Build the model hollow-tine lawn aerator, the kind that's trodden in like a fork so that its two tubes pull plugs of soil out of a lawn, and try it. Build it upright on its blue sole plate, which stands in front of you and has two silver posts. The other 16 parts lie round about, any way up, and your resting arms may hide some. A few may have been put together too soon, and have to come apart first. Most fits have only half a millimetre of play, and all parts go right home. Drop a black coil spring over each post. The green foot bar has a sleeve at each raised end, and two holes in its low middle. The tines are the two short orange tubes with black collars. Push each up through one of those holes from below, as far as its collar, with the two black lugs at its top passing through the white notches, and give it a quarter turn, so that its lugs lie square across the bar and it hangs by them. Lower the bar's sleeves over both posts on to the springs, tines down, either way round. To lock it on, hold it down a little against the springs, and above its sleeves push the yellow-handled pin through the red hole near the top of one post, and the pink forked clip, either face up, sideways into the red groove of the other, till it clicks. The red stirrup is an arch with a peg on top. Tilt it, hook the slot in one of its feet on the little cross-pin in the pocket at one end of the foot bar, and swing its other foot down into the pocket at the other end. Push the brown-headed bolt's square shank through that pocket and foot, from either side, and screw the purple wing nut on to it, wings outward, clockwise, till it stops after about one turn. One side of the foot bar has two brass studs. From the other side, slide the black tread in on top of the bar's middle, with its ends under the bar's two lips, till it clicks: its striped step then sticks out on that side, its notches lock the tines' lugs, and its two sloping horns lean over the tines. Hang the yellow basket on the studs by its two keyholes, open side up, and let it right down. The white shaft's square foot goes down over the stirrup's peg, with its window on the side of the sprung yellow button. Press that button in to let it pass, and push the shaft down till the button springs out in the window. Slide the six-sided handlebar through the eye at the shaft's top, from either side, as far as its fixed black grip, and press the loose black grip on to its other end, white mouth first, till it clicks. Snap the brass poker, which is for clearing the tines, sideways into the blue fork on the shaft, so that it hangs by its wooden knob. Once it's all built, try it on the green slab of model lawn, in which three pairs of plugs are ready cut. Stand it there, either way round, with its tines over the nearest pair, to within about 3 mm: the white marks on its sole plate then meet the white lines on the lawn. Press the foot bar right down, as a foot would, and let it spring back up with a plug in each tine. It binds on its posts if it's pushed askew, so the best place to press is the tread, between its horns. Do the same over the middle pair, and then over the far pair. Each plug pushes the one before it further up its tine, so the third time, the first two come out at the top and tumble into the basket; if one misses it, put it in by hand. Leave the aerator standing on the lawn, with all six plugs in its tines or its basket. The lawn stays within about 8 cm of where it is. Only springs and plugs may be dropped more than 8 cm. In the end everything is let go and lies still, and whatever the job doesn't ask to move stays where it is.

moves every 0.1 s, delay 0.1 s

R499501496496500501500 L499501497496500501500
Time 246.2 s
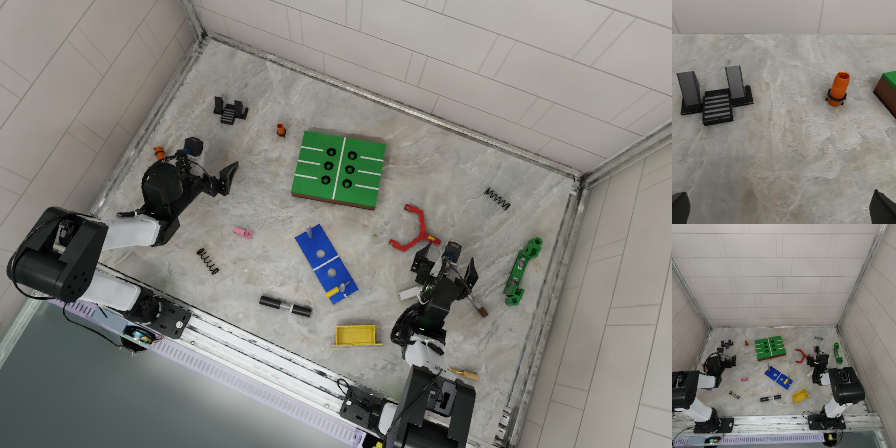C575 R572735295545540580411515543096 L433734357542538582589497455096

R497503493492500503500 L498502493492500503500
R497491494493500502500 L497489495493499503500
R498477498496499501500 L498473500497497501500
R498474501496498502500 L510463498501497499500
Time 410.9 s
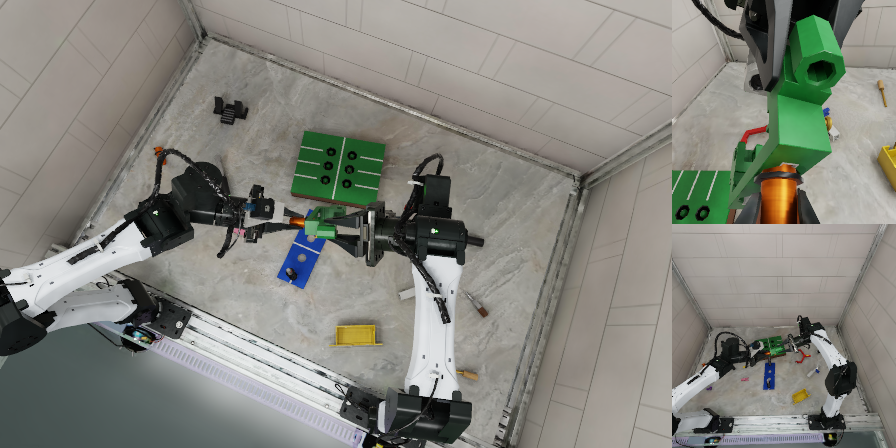C575 R499677295407533519500450587027 L488685300595530494489514402019

R520508505498507493490 L496510507497498504490
R520508505498507493490 L496510507498498504490
R520507505498507494490 L495510507498498504490
R520508505499506493490 L495510505497498505490
R520508505499506493490 L494510504497498506490
R520508505498506493490 L494510503497497506490
R520508505498506494490 L493509503497497506490
R520507505499507494490 L493507503498497506490
R520507505499506493490 L492506502498496506490
R520508505498506494490 L492505502498496507490
R520508505498507493490 L491505501498496507490
R520508505499507493490 L491504500498496507490
R521508505499507493490 L490503500498496507490
R521508505499507493490 L490501499498496506490
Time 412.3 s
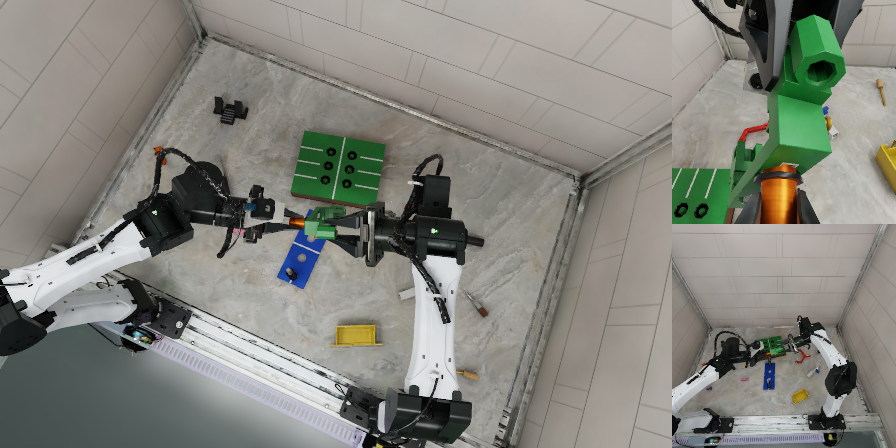C575 R499677295407533518500450587027 L488685300595531494489513401019

R521508505499507493490 L490500499499496506490
R521508505499507493490 L491501500499496505490
R521508506499507493490 L491502500499497505490
R521509506499507492490 L492503500498497505490
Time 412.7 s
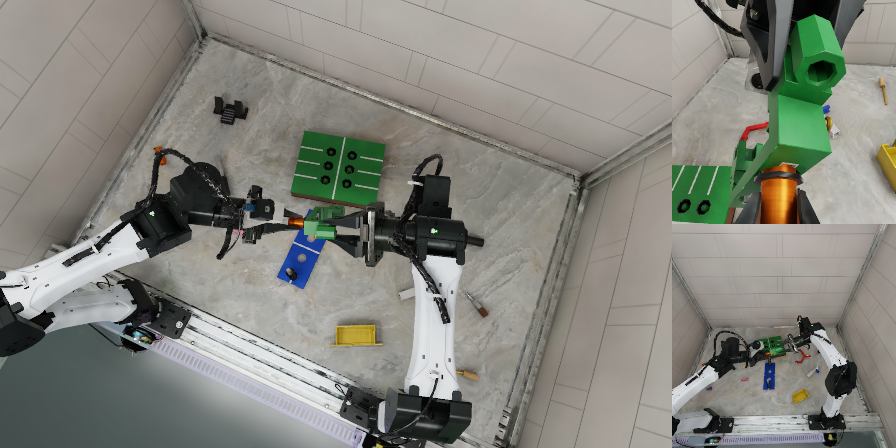C575 R499676295407532518500450587027 L487685300595532495490514401019

R521509506499507492490 L492503500498497505490
R521509506499507492490 L492503500498497505490
R521509506499507492490 L492503500498497505490
R521509506499507492490 L492503500498497505490
R521509506499507493490 L492503500498497505490
R521509506499507492490 L492503500498497505490
R521509506499507492490 L492503500498497505490
R521509506499507492490 L492503500498497505490
R521509506499507492490 L492503500498497505490
R521509506499507492490 L492503500498497505490
R521509506499507492490 L491503500498497506490
R521509506499507492490 L489504500497496507490
R521509506499507492490 L489503500497496506490
R521509506499507492490 L489501500498496506490
R522509506499507492490 L490501500498497505490
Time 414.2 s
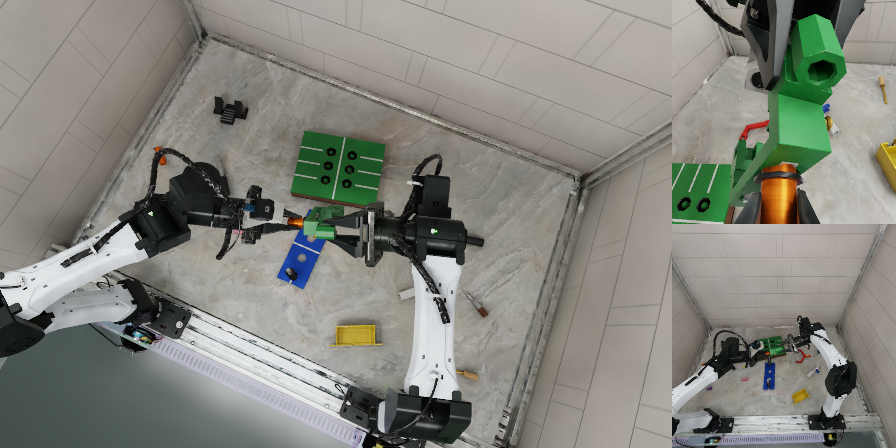C575 R499676294407531518500450587027 L487684300594533496491513401019

R522509506498507492490 L491502500498497505490
R522509506498507492490 L491502500498497505490
R522509506499507492490 L491502500498497505490
R522509506499507492490 L492501501498497505490
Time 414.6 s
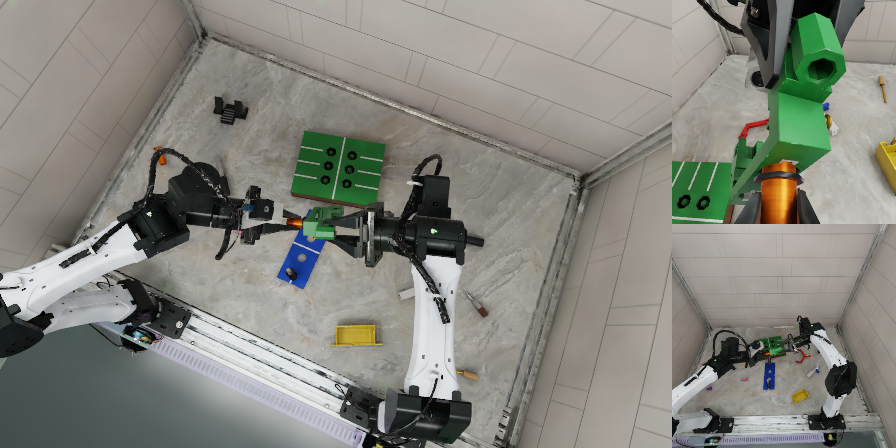C575 R499676294407531518500450587027 L487684299594534496491513401019

R522509507499507492490 L492501501498497505490
R522509507499507492490 L493501501499497504490
R511505503500504495490 L499495499
R497501499 L503491500
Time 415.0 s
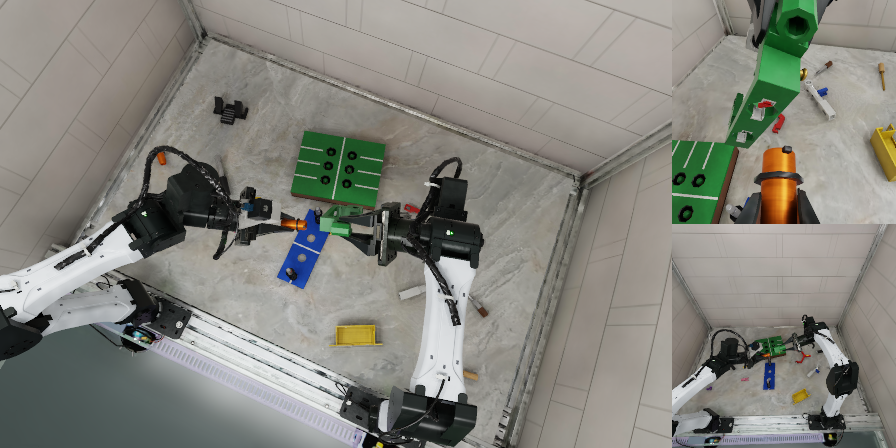C575 R507679297411538525504452587027 L483688300592540497493509401019

R493498498 L505489500502500497490
R493497498 L505489501502500497490
R496497499 L504491501501500497490
R498498500 L503494500
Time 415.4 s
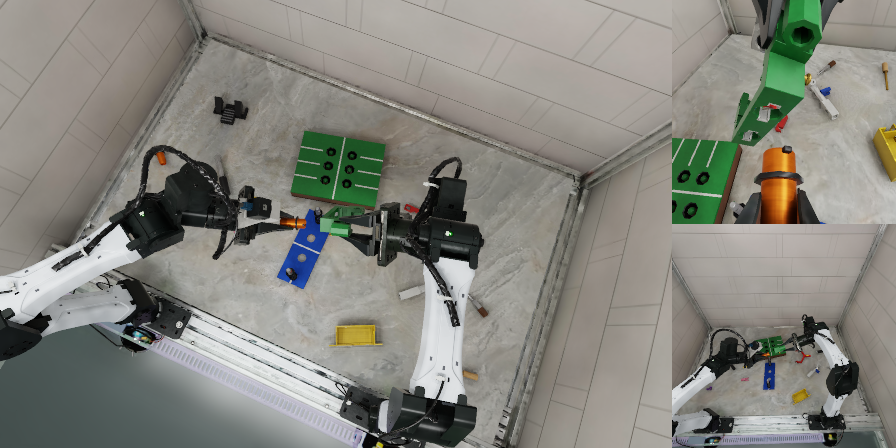C575 R506679296411539525503452588027 L483686300592540498494510401019

L503497499
L503497499
L502498500
hold
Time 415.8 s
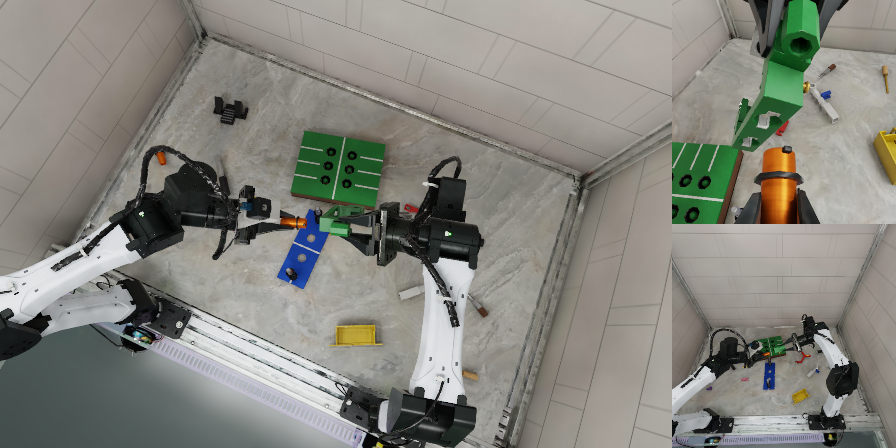C575 R506679296411539525503451587027 L484685300592539498494511401019

hold
hold
hold
hold
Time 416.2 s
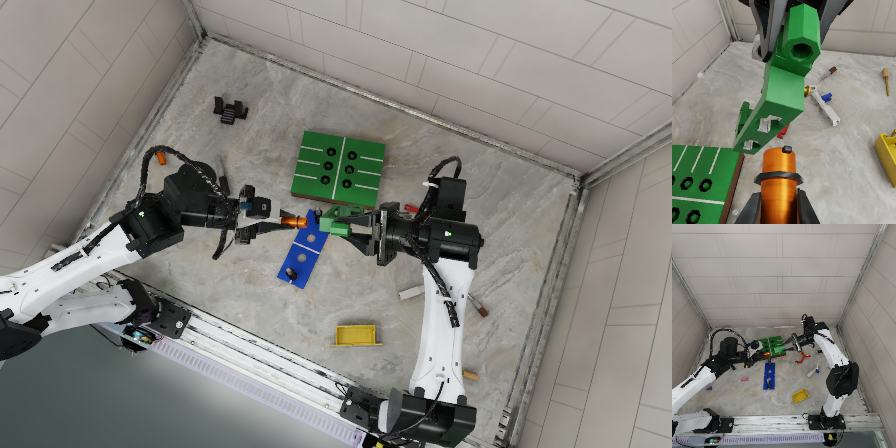C575 R506679296411539525503451587027 L484685300592538499494511401019

L497502501500501499490
L495503502
L496503500
L495505500
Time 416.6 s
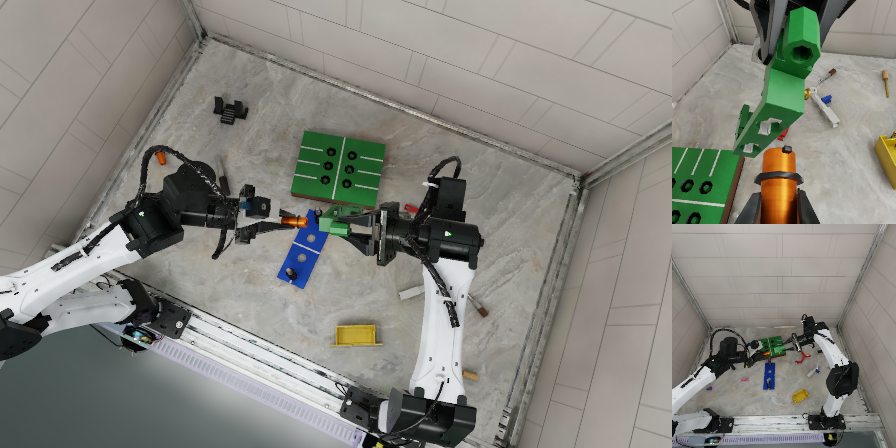C575 R506679296411539525503451587027 L484684300593537498494511401019

L496506499
L496506499
L496506499
L496507499
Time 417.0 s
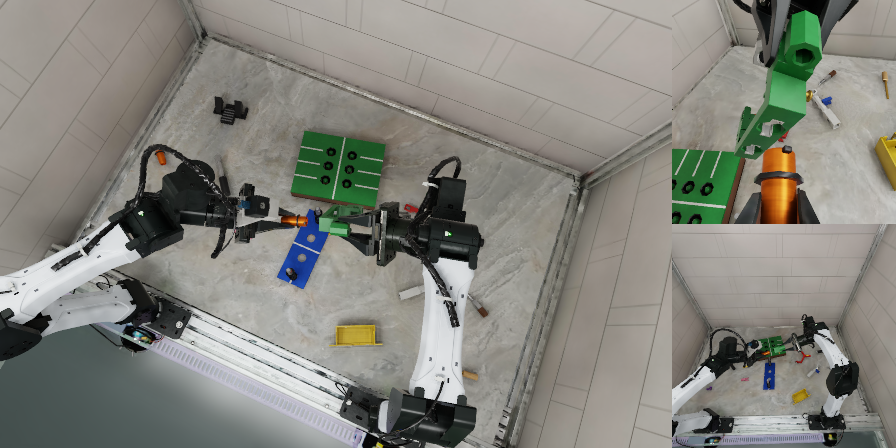C575 R506679296411538525503451587027 L484684301593537498494511401019

L496506499
L497503499
L498500499
hold
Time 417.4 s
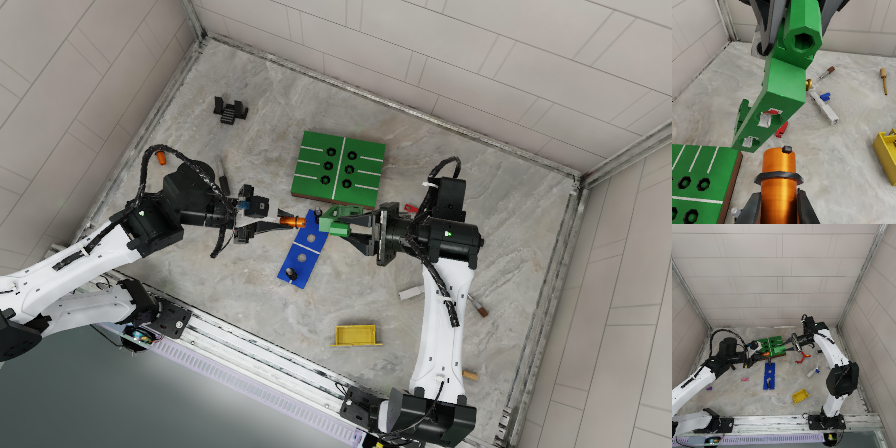C575 R506679296411538525503451587027 L483686300593537497493510401019

hold
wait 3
L503500500500501499490
L506500501500502498490
L508500502500502498490
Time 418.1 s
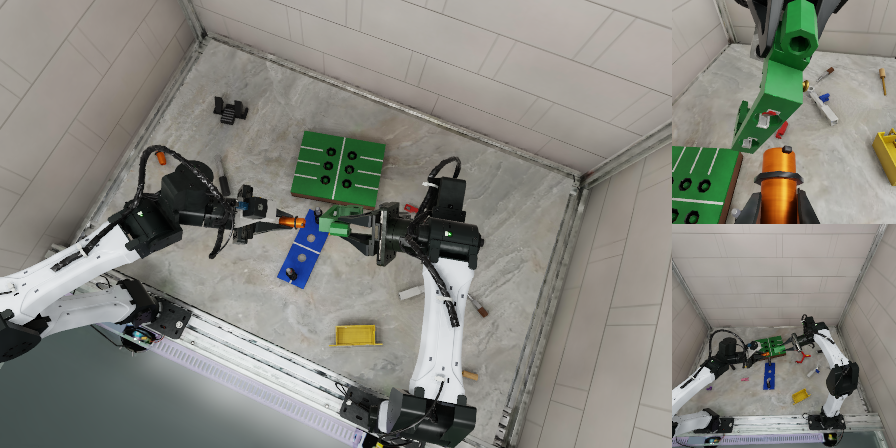C575 R506679296411538525503451587027 L483685300593537497492511401019

L510503503500502498490
L511506504499502499490
L511506504499503499490
L511506503499503499490
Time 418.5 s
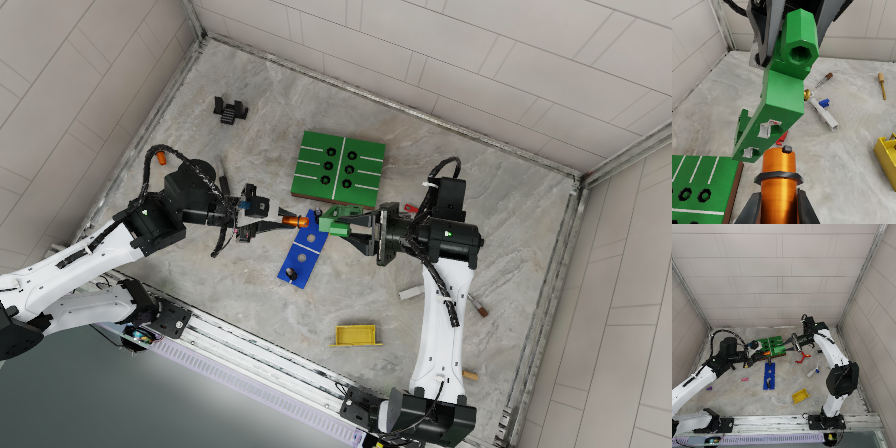C575 R506679296411538525503451587027 L485685301594534495491512401019

L512505503499503499490
L512504502499503498490
L512503502499503498490
L512502502499502498490
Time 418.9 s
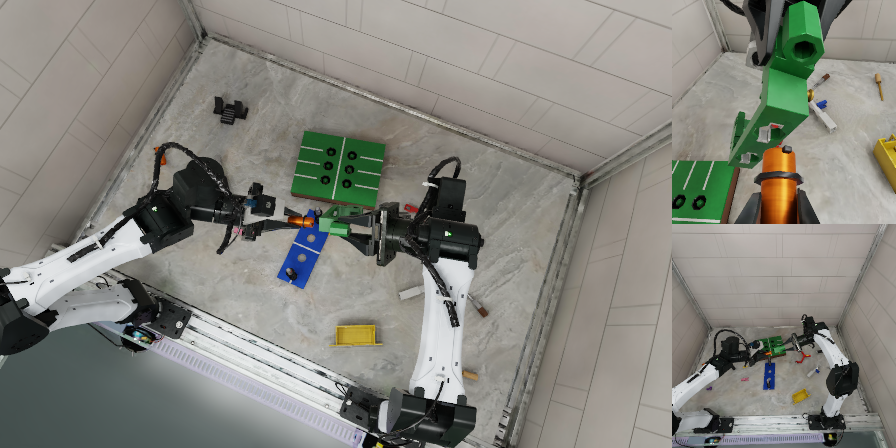C575 R506679296411538525503451587027 L487687301594534493488511401019

L512503503499502498490
L512504503
L512505502498502500490
L511503501
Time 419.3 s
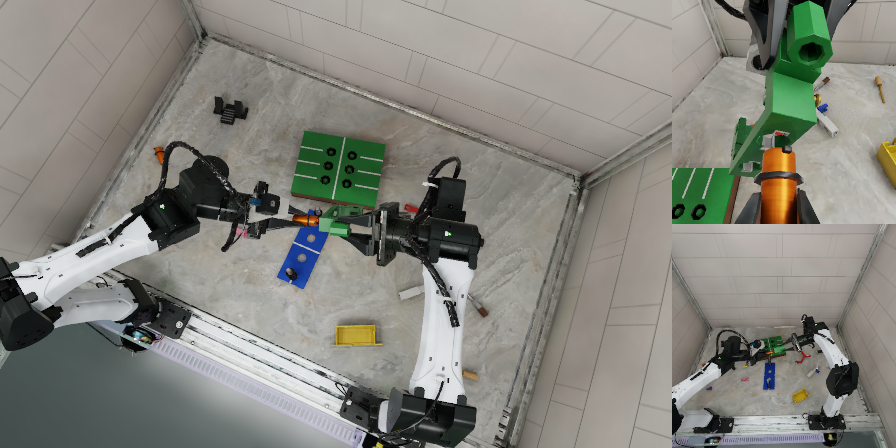C575 R506679296411538525503451587027 L489688302594532491487512402019

L510501500
L509497499
L508495499
L507495500
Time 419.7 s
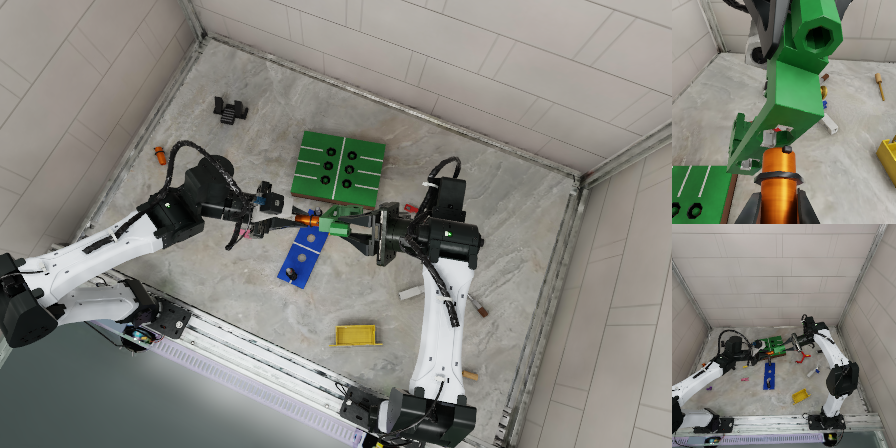C575 R506679296411538525503451587027 L490690302594533491486510401019

L507495501
L507495500
L507495500
L504497499
L502498499
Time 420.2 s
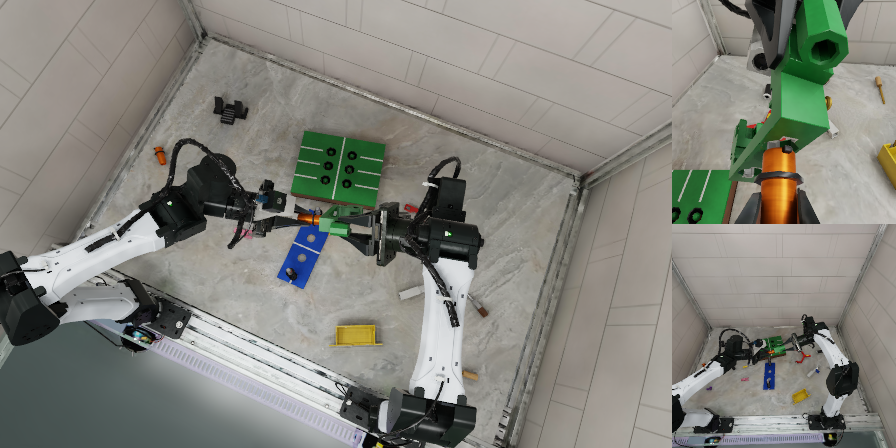C575 R506679296411538525503451587027 L492689303594532490486510401019

hold
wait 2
L502500500
L503500500
L504500500
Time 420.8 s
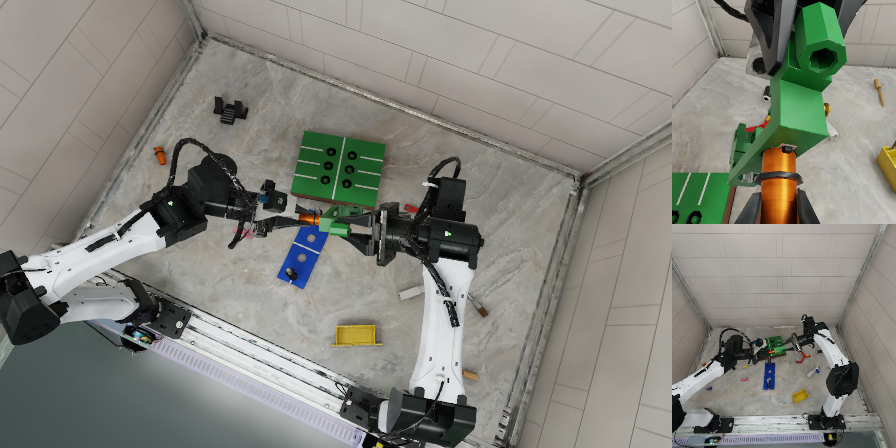C575 R506679296411538525503451587027 L492688302594532490486510401019

L504500500500499500490
L505499500
L507499500
L508499499
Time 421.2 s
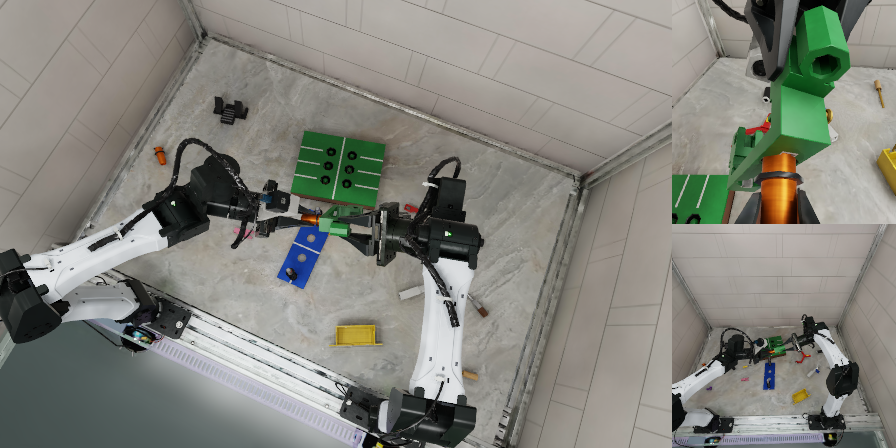C575 R506679296411538525503451587027 L493688302594532490486509401019

L508499499
L505499499
L503500500
hold
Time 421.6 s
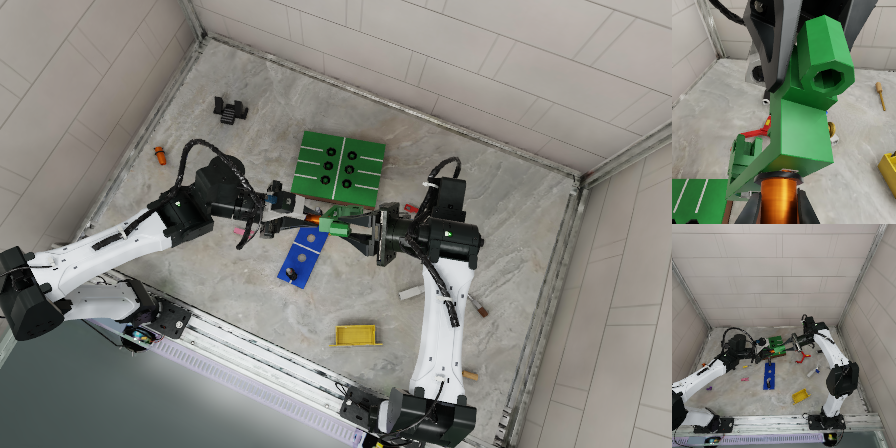C575 R506679296411539525503451587027 L495688302594532490486509401019

hold
L503496506513497497490
L504493511525494494490
L503492511533492493490
R498499498 L500491509536492492490
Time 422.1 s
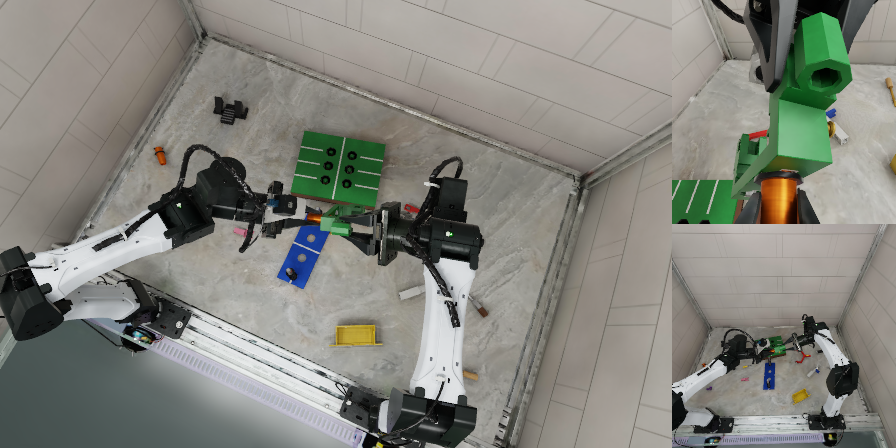C575 R506679297412539526503451587027 L496688303595532495488518402019

R496498497 L498489508537491491490
R496498497 L497487507537491491490
R496498497 L497486506537491491490
R496498498 L497485506537491491490
